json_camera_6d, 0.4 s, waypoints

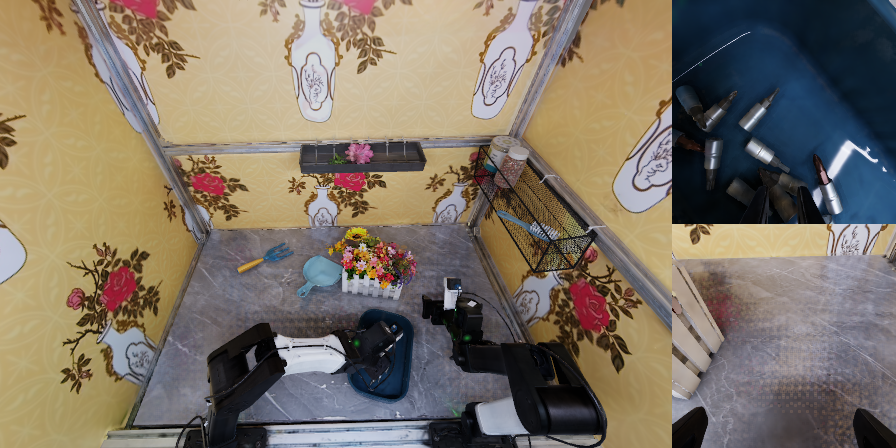R 328 234 894, -2 -34 94, 100 0 2, 93. L 127 388 824, 45 41 80, 58 55 -61, 18. Camera 892, -2 -70 -71
{"right": {"position": [0.328, 0.234, 0.894], "rotation": [0.002, -0.940, -0.340, 1.000, -0.005, 0.020], "gripper": 0.093}, "left": {"position": [0.127, 0.388, 0.824], "rotation": [0.686, -0.728, -0.008, 0.576, 0.550, -0.606], "gripper": 0.018}}

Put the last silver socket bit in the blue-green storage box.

{"right": {"position": [0.328, 0.234, 0.894], "rotation": [0.002, -0.940, -0.341, 1.000, -0.005, 0.020], "gripper": 0.093}, "left": {"position": [0.159, 0.378, 0.823], "rotation": [0.637, -0.764, -0.106, 0.563, 0.555, -0.612], "gripper": 0.000}}
